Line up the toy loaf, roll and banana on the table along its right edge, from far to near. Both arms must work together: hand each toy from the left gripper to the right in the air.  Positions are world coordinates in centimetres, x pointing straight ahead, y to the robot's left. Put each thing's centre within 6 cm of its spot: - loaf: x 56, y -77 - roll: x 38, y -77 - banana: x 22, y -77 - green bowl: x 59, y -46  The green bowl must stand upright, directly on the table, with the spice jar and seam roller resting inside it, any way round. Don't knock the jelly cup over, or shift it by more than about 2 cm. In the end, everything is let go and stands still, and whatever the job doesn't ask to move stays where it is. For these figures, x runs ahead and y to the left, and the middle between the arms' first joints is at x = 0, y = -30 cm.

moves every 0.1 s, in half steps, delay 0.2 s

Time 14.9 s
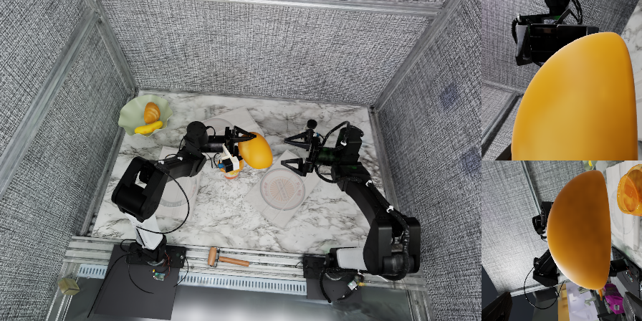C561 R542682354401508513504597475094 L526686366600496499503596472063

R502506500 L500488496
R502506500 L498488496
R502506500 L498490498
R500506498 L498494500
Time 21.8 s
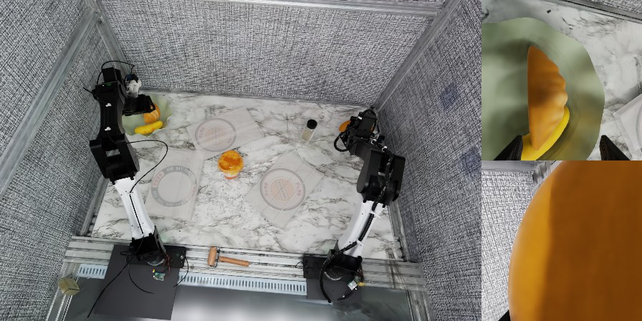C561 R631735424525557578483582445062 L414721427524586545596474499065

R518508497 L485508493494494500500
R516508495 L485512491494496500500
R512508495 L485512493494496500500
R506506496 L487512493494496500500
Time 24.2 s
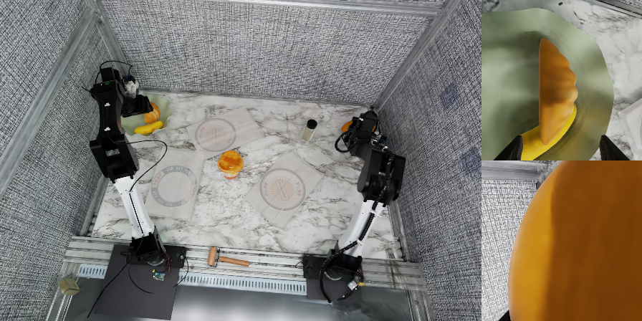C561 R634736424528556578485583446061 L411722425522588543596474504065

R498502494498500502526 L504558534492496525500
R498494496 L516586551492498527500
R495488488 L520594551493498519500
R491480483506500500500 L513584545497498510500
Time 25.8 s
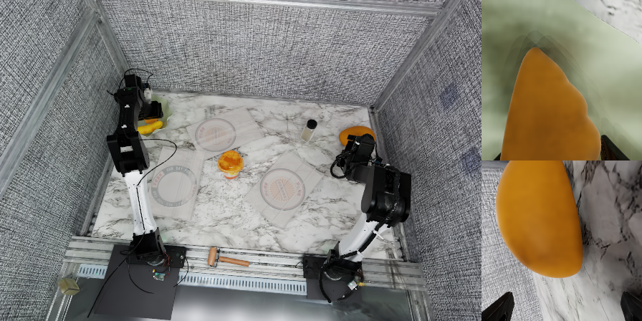C561 R620736397517557580485582445091 L414742434509592538599487506065

R397384489551454509494 L500482498502500500460
R397386487551452509500 L500466496504502500460
R395386485551450509500 L499434492510500501460
R394386481551448509500 L503400488514502501460
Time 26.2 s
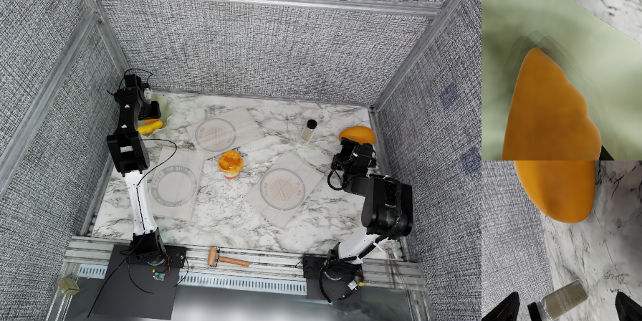C561 R607728391499545589489589455081 L414742434509592538599487506047

R394386479551448507500 L503354488524502502490
R394386477550446505500 L502318496534502504490
R394388473550446505500 L519318491540502497490
R396390471548444503500 L539336487543502491490
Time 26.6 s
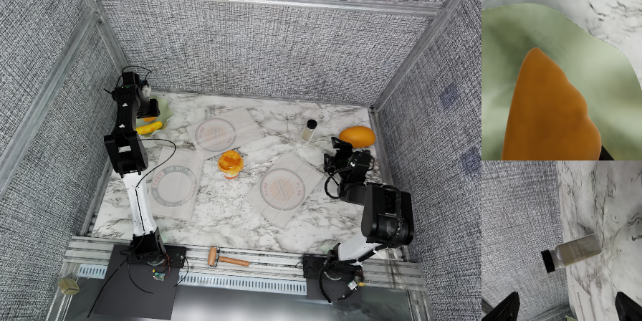C561 R595722388479532592492594466081 L414733433508591541599488506047

R395394467548444503500 L580368464542502473490
R397394465546444501500 L611384454547504461490
R399398461546444499500 L642394442547508449490
R401400459544444499500 L658390443550512442490
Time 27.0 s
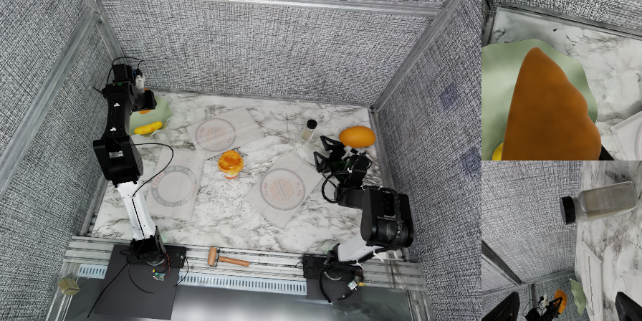C561 R581714384457518588495597478081 L419714427511583554598483506047

R403404457544444499500 L662390443548516437490
R405406454544444497500 L660398439541518433490
R407408456544442497500 L660406435535524431490
R411412458542442495500 L661412429529530432490
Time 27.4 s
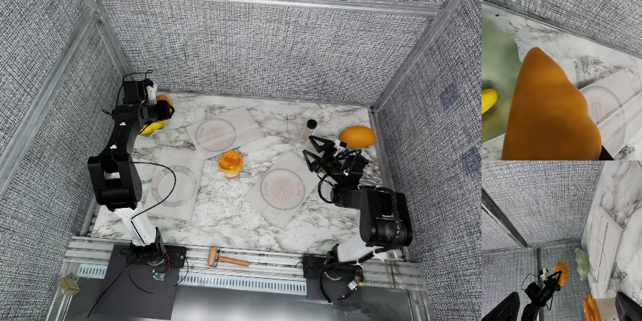C561 R566706378434505575498600492081 L446706412536567565589454498047

R413414462542444495500 L661416423523536432490
R415424460538444495500 L661416417520542434490
R421432461536448496500 L660416413514548437490
R427438463534450496500 L658418407510552437490
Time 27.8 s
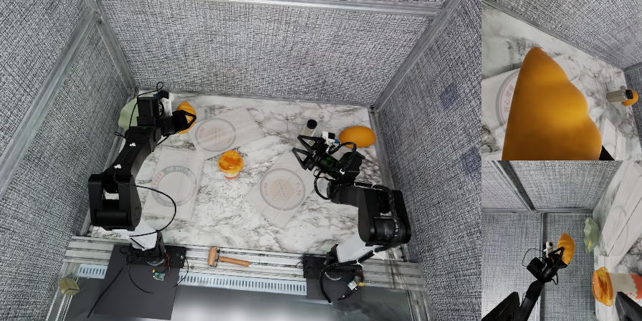C561 R556698374419498559500600504081 L468702401559551563572432487047

R438442466532456496500 L656420403504558442490
R444446468530460496500 L653424397500564444490
R456452473526468496500 L649426397495568450490
R462458477522474496500 L643436398491570455490
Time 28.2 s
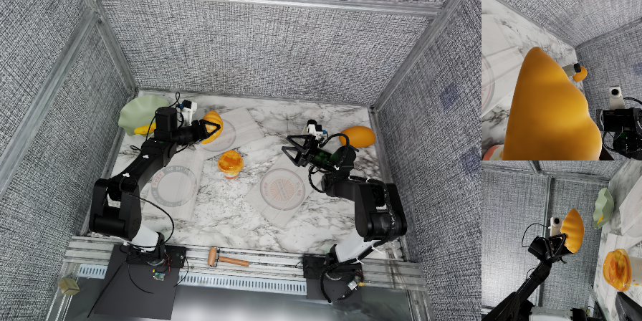C561 R545693370408494539499599514081 L494697387584532545546415475047

R473464482518480497500 L624456409486564465490
R479468487516484499500 L603462423486556473490
R485474491514488499500 L570460445492540478490
R489478493512492499500 L548454465499530482490
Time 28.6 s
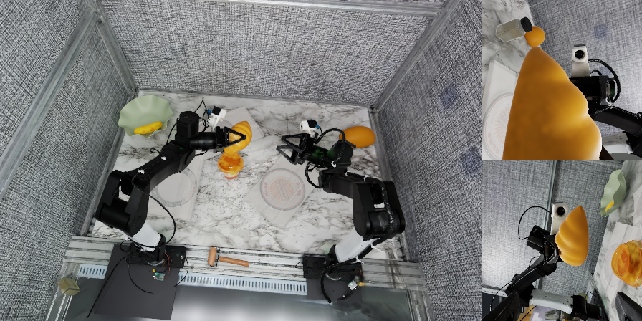C561 R541689367404493528498598520081 L517693372598517514520405475046

R491476493512494499500 L525458480505518488490
R491474493512494499500 L513464489507512489490
R492476495512494499500 L507470491510510493490
R494478494512496501500 L507474491510508493490
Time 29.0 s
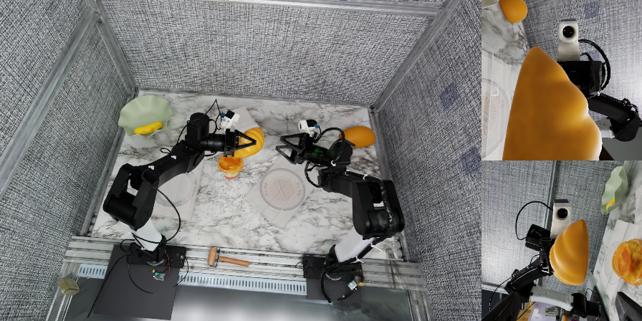C561 R540689367404493526498598520081 L525691367599511501511403479046

R496482494510496501500 L507476491510508493490
R498488496506498500500 L505478492510508495490
R500494498 L506480494510506495490
L502484498508504497490
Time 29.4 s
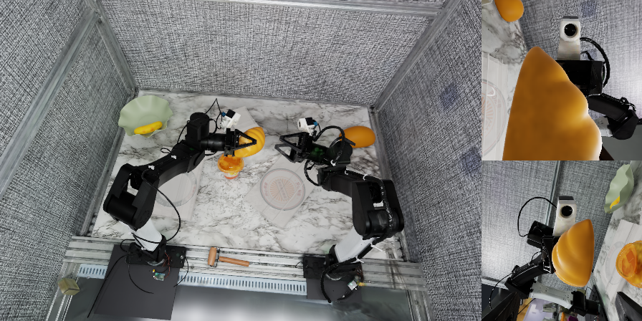C561 R539687367403492523498597525081 L525689366600509499509403478046

L502494498
hold
hold
hold
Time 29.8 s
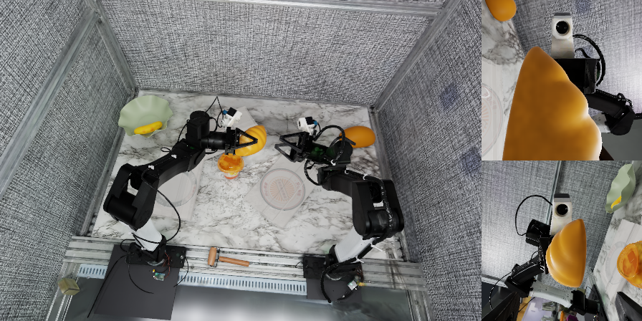C561 R539687366403492523498597525081 L526687366600508497507403475046

hold
hold
hold
hold
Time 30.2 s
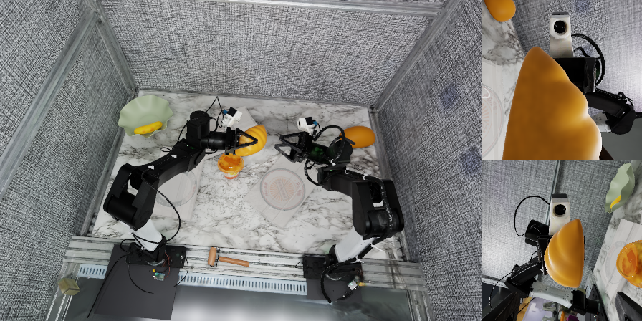C561 R539687367403492523498597524081 L526687366600508497507404474046

hold
hold
hold
hold
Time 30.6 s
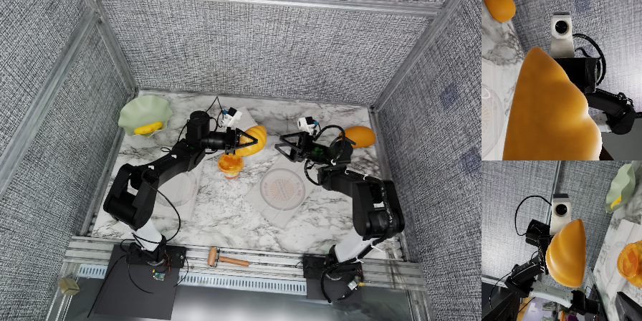C561 R539686366403492523498597525081 L526687366600508497507404474046

R487498509498500502491
R473496518498500502491
R438490530496498504495
R409490544494498504500
R405502547492500503500
R415514544490504501500
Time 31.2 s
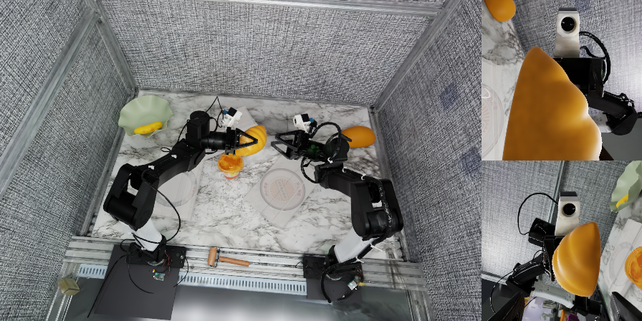C561 R533683367402490519496596528073 L526687366600508497507404474046

R424514525494502500500 L509500485
R431508511 L514500477498510500490
R469512518 L500500494
R494518526496508500500 L492500505
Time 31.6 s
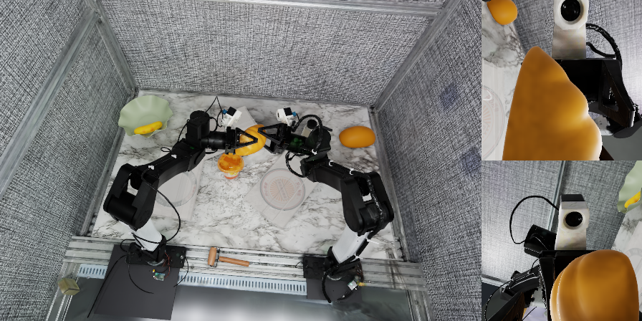C561 R520681370402490517495596526073 L526687366600508498508404474047

R500518526496508500500 L491500509
R502520524496506498500 L493500509
R502518522496506498500 L494500506
R501518520496504500500 L498498504
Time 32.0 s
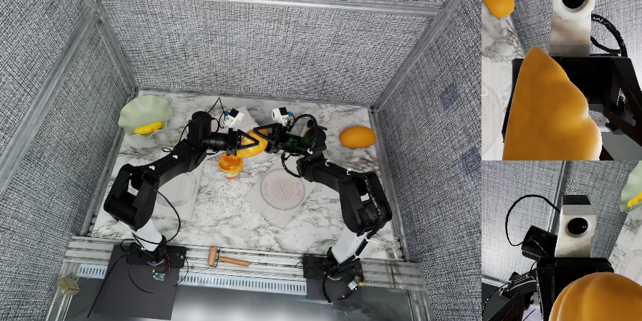C561 R518681370402490517495596527073 L527687364600508496507404475046

R501516516496504500460 L498500502
R501512510496502500460
R500500504500502500460
R502496502500502500460
